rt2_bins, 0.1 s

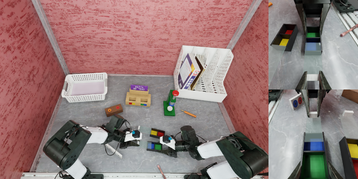R 172 -93 20, 11 86 -50, 99 -12 1, 44. L 187 35 41, -9 -84 -54, -99 12 -2, 21. Camera -128 71 884, 64 -2 -77, 0 -100 2

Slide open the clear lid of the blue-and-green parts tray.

0 128 128 128 128 129 128 254 129 130 128 128 128 128 255
